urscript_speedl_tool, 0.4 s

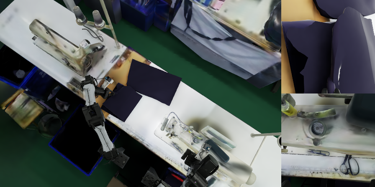R 301 1088 -74, 22 90 39, 86 2 -52, 95. L -192 1348 337, 75 66 2, 54 -60 -59, 9. Camera 1389, 0 97 24, 100 0 0

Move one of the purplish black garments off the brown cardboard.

speedl(in_tool([0.000, 0.000, 0.000, 0.00, 0.00, 0.00]), a=5) # right
rq_move(0) # right
speedl(in_tool([0.000, 0.000, 0.001, 0.00, 0.00, 0.00]), a=5) # left
rq_move(255) # left
